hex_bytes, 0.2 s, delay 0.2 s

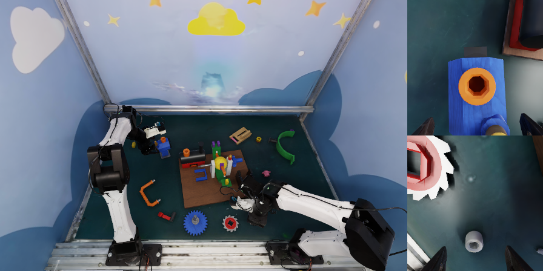R 222 839 267, -2 100 2, 33 -1 94, 61. L -226 772 580, 46 86 20, 37 2 -93, 89. Camera 879, 1 77 64, 100 -2 0

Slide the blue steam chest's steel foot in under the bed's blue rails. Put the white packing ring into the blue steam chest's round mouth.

8027F98258117FF80759B80380781E8008008000FB
